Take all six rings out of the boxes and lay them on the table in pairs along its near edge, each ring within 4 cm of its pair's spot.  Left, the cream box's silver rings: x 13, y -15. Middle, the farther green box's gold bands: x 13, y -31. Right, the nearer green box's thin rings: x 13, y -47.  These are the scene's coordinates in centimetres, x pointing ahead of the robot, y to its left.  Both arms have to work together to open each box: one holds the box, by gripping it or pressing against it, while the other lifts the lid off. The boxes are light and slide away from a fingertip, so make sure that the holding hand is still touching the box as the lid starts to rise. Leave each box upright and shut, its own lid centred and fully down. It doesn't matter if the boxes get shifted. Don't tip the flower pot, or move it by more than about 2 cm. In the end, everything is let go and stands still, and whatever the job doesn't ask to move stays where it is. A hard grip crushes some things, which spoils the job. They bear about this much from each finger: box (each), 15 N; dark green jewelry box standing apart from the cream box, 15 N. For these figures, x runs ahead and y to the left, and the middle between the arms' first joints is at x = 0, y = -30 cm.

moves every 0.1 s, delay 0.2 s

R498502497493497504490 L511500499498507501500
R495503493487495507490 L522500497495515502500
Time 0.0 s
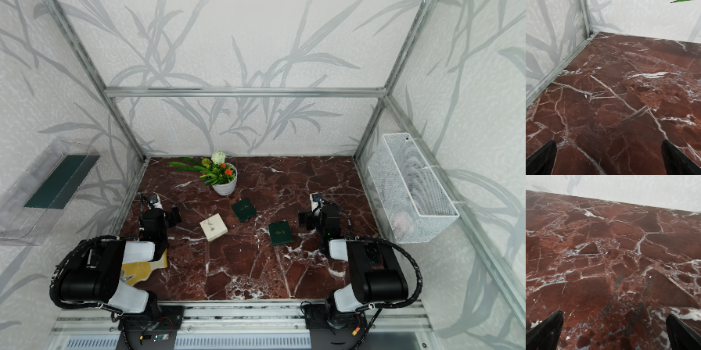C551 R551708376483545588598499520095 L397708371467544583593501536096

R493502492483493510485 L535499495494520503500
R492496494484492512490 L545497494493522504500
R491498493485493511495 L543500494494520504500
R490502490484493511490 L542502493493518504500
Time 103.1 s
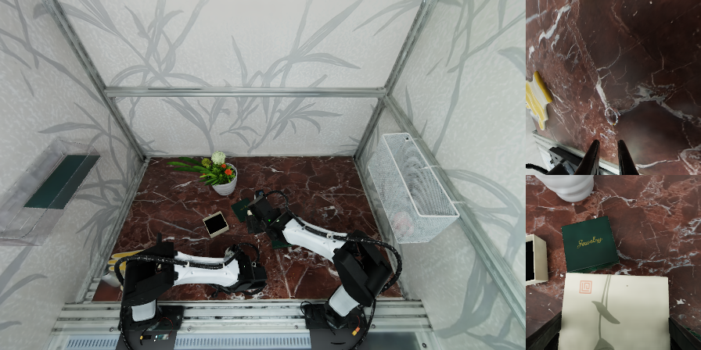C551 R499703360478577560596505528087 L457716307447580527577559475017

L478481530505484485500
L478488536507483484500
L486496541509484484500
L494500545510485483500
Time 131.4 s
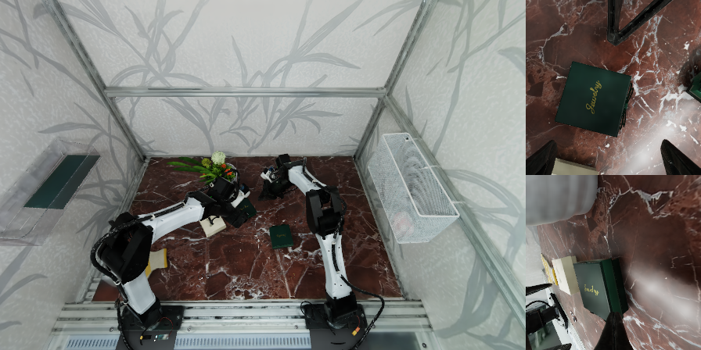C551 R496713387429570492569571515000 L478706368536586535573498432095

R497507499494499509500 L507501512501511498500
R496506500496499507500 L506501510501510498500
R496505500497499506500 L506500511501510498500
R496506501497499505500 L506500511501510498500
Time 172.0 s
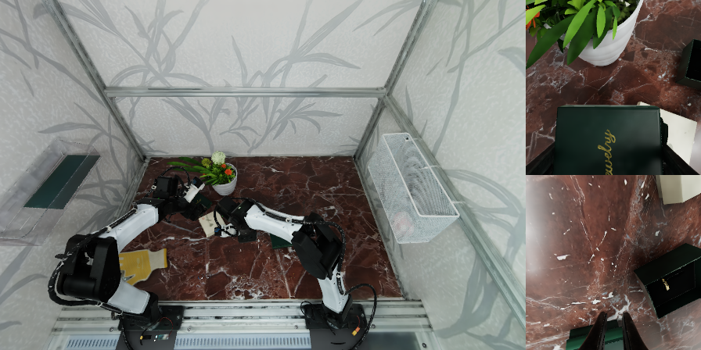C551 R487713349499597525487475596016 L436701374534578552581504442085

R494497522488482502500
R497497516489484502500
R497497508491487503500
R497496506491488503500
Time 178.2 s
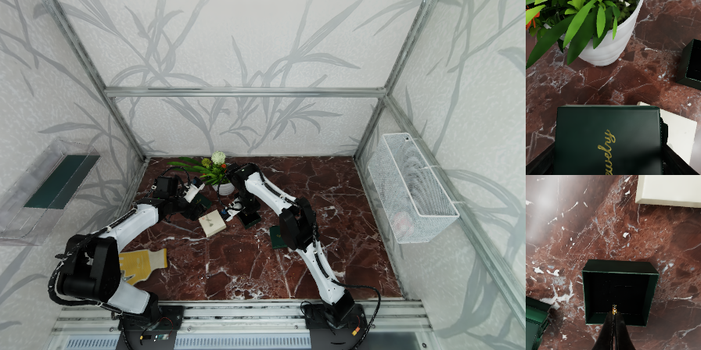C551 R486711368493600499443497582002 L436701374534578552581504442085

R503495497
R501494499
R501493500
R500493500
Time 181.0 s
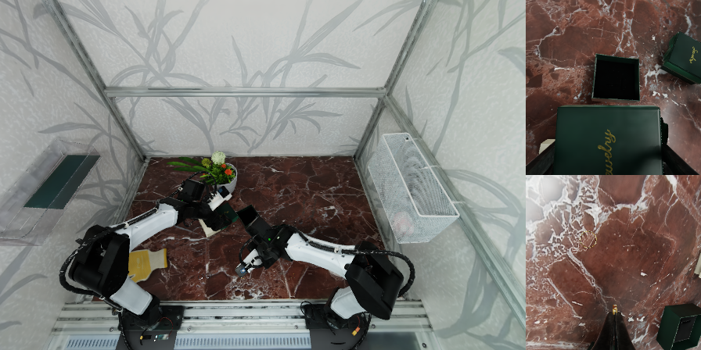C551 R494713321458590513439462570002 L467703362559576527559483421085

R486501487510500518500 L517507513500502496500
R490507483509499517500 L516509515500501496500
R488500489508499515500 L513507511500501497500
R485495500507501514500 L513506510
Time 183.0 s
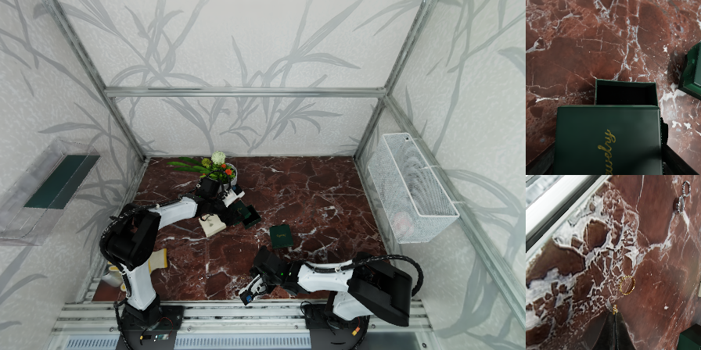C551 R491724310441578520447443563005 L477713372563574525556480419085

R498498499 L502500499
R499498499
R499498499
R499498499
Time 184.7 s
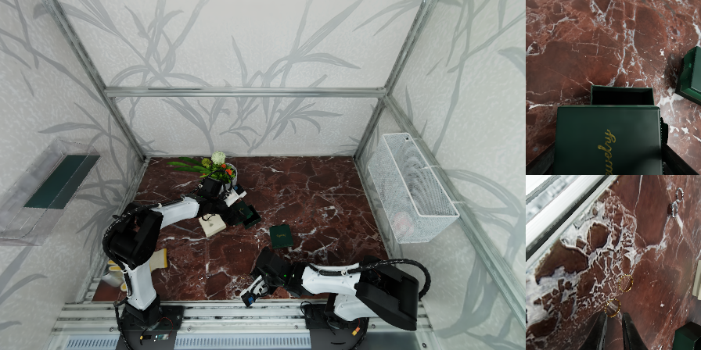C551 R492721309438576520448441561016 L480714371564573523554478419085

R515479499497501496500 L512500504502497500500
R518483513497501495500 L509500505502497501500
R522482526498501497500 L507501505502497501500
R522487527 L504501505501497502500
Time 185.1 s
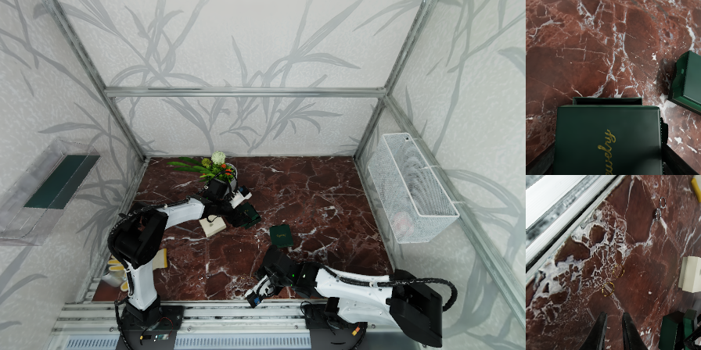C551 R496713307437575520448440561016 L485714370565572522553477418085

R522490525499498498500 L503501504501497502500
R521490525499495499500 L503502504501497503500
R523488530500496500500 L503503503502498504500
R523488533500495500539 L502504503502498505500
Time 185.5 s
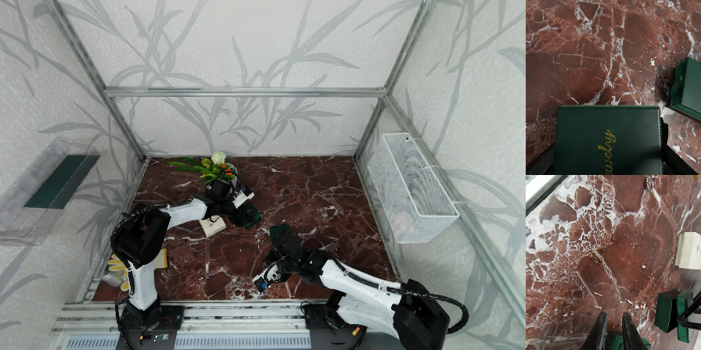C551 R504710317440577522450442564016 L488714371565572523553477418085

R521490530499494500539 L500505502502498506500
R519491526499494500521 L499506502501498507500
R516492521499494501540 L498507502501497508500
R512493517499494501540 L497508500500498509500
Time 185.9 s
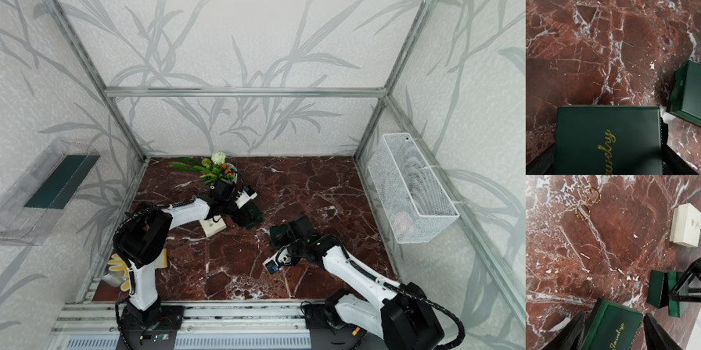C551 R513707329441577523450442565055 L490714371564573524554480418085

R510494514499495501521 L496508499500498509500
R506495509499496501500 L495508499500498507500
R502496504499497501500 L494509499500498508500
R500498501 L495510499500498509500
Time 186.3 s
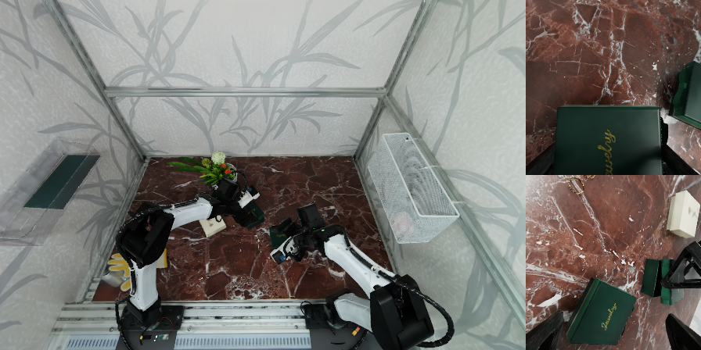C551 R517705335440577522449442563094 L491714371561575525555483418085

R500498502 L496510499501498511500
R500498503 L497510499501499512500
R500498503 L495511499502499512500
R500499503 L493512500502499513500
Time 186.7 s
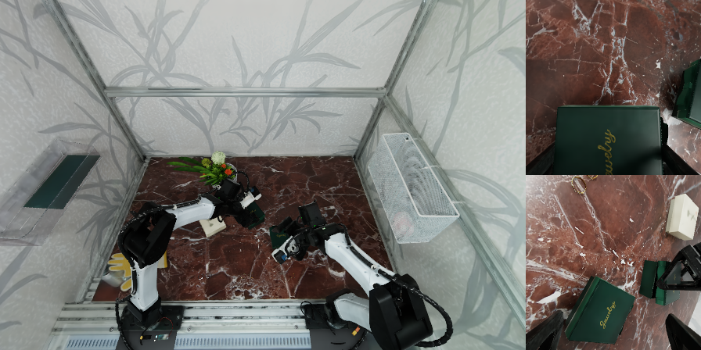C551 R517705335439577520447442562094 L492715371557578526556486418085

L492514499502499513500
L492515500502499514500
L492515500502499513500
L490511500501499511500
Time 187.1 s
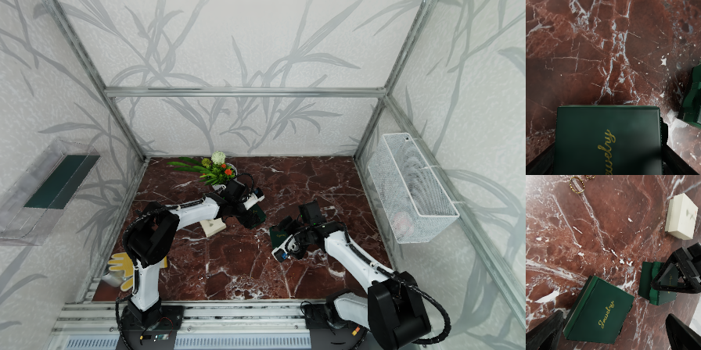C551 R517704336439577519447442562094 L493717371551582527557492418085

L488507500501499508500
L488504500501499506500
L490503500501500505500
L490503500501500505500
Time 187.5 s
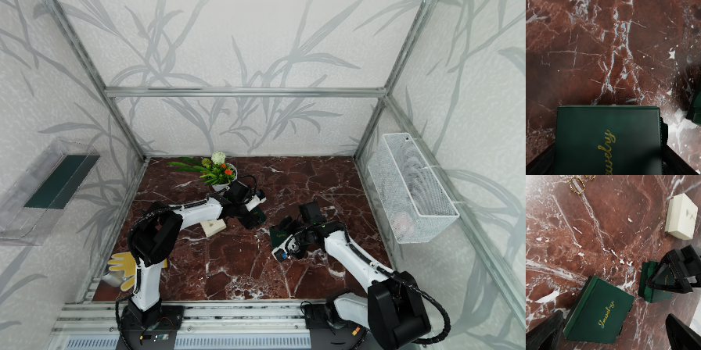C551 R517704336439577519448442562094 L493719371546585528558496419085

L491503500501500505500
L491503500500500505500
L493502499500500504500
L495501500
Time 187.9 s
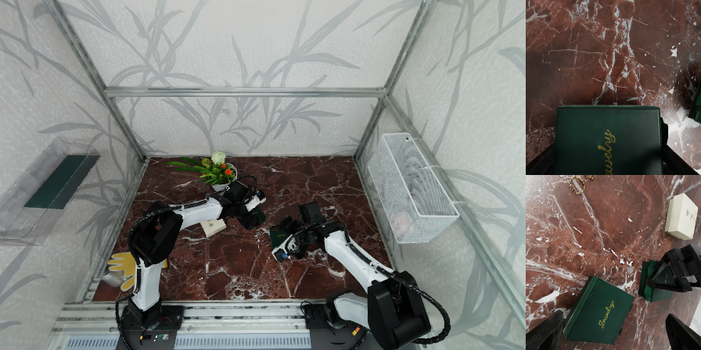C551 R517704336439577519448442562094 L492720371544585528558497418085

L496501500
L497500499
L498500499
L498500499
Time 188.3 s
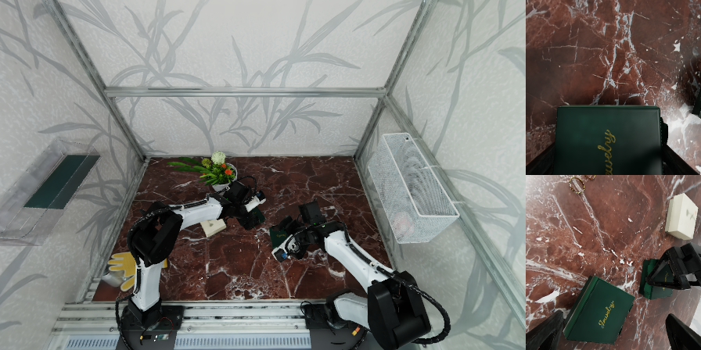C551 R517704336439577519448442563094 L492720371543586528557498418085

L498500499
L498500499
hold
hold
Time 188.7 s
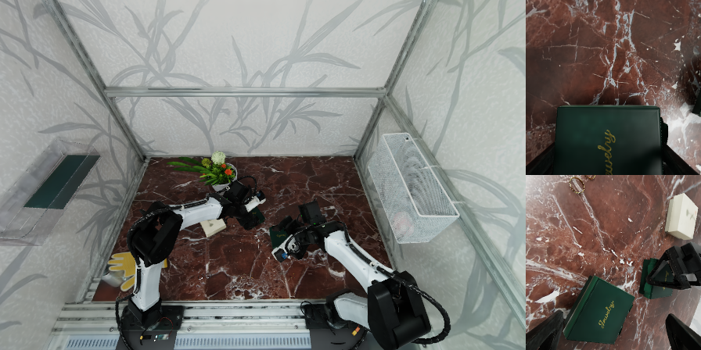C551 R517704336439577519448442562094 L491720371542586528557499418085

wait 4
L499500499500499500514
L499499499500499500511
L500495501501499500507
L503491503
L505483505
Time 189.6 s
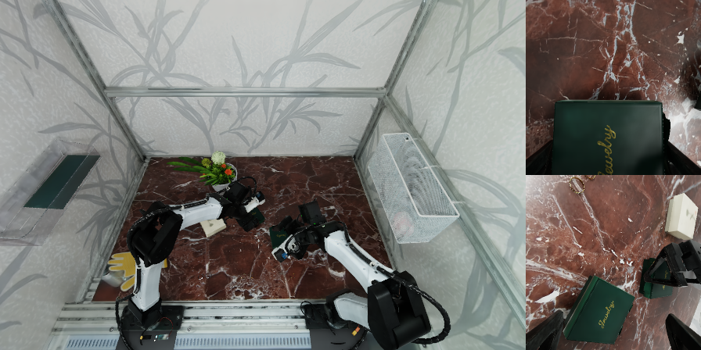C551 R517704336439577519448442563094 L490721370540588527557499418095

L507476506502500497500
L508464508503500496500
L509455509504500496500
L508453507504500496500
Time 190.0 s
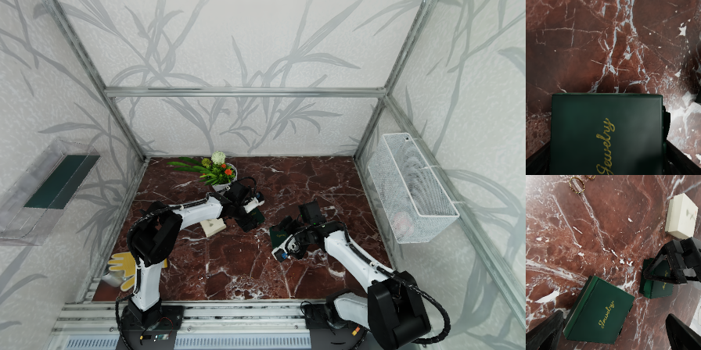C551 R517704336439577519448442563094 L489720369538589525558498418095

L506457504504500496500
L499461497503500497500
L494463490502500497500
L495469491502500497500
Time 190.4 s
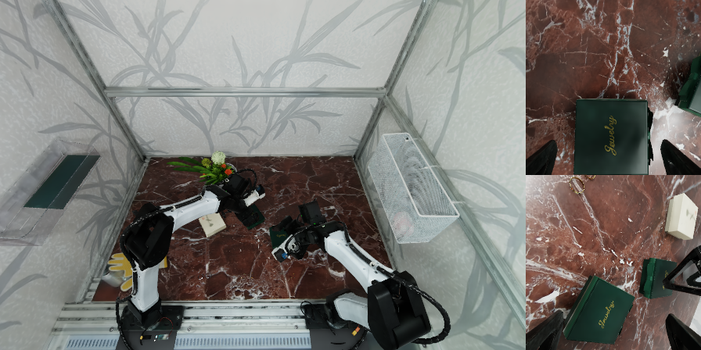C551 R517704336439577519448442563094 L490709370539588527558499418095

L496477493502500497500
L497489494
L496497493
L497497493
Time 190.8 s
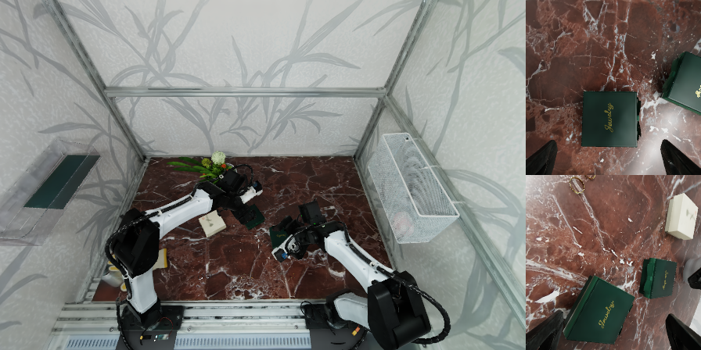C551 R517704336439577519448442563094 L488700368541587529558500418095

L498493495
L501490499502500497500
L503491501503500497500
L504494502502500497500
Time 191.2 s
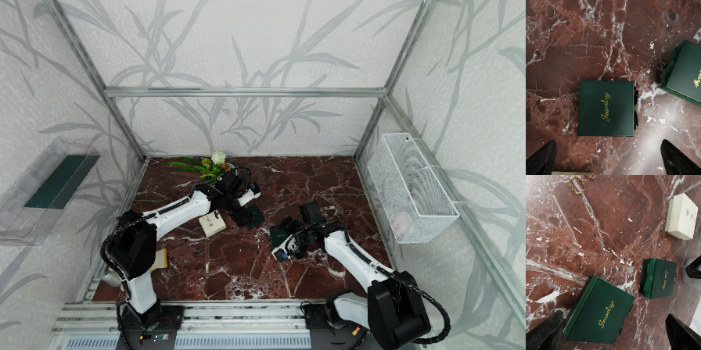C551 R517704336439577519448442563094 L485701365539588527558499419095

L504495502502500497500
L504495502502501497500
L504495502502500497500
L505495503502501497500
L505494503502501497500
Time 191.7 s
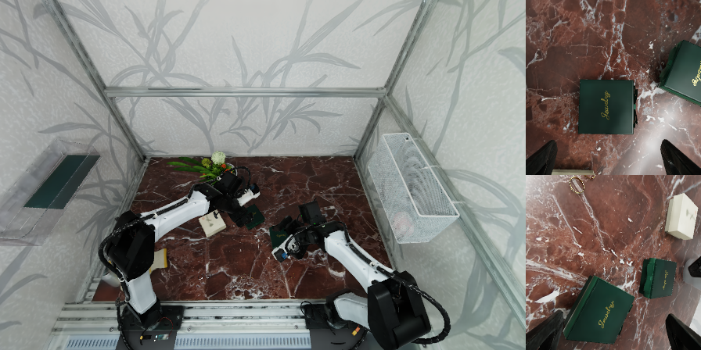C551 R517704336439577519448442562094 L485700365539588527558499419095

L505495503502500497500
L504496502
L503497502
hold
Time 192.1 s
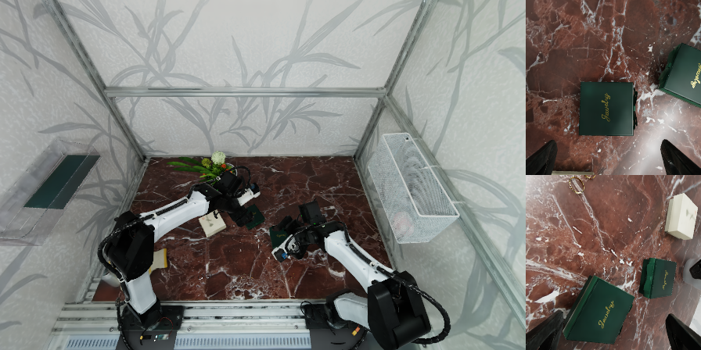C551 R517704336439576519448442562094 L486699365541587528558499419095

hold
hold
hold
hold
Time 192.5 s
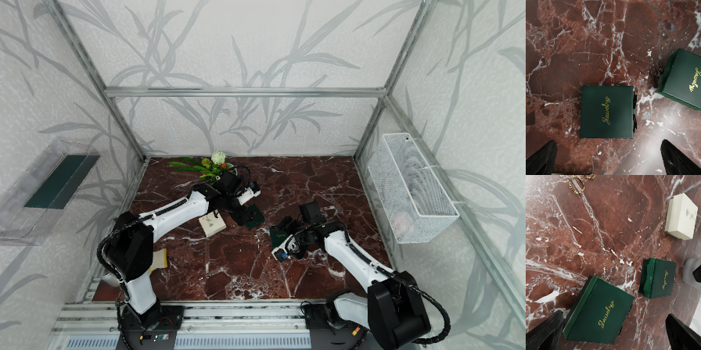C551 R517704336439576519448442562094 L486698366542586529558499419095

hold
hold
hold
hold
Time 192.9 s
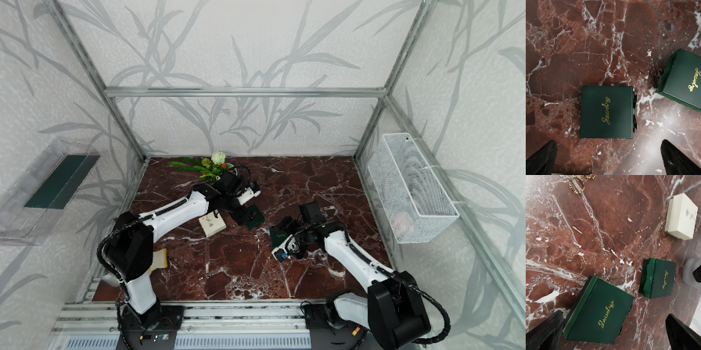C551 R517704336439576519448442562094 L486698365542586529558499419095

hold
hold
hold
hold
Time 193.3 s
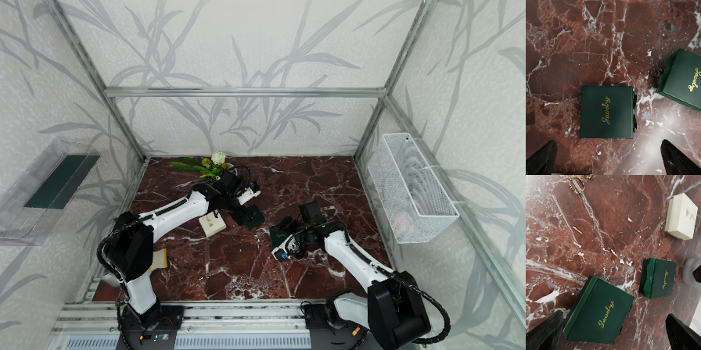C551 R517704336439576519448442562094 L486698365542586529558499419095

hold
hold
hold
hold
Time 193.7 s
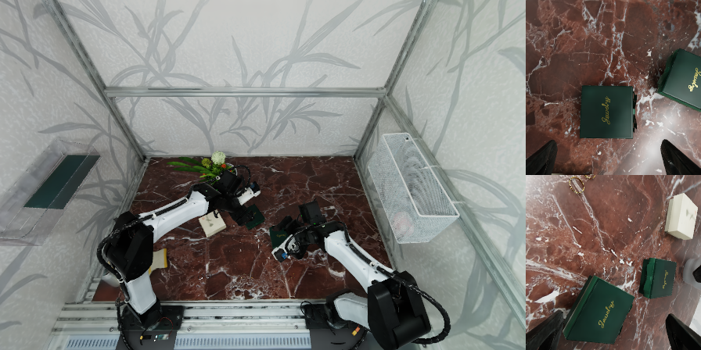C551 R517704336439576519448442562094 L486698365542586529558499419095

done
